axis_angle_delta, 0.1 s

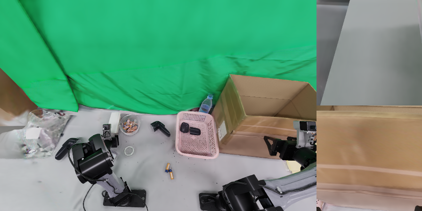R 195 -400 309, 85 1 -53, 1 -100 -1, 92. L 326 372 20, 86 5 -51, 6 -100 0, 63. Camera -66 78 817, 63 1 -78, 4 -100 1

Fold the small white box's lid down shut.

right position: 0.0 0.0 0.0
left gripper: 6.1
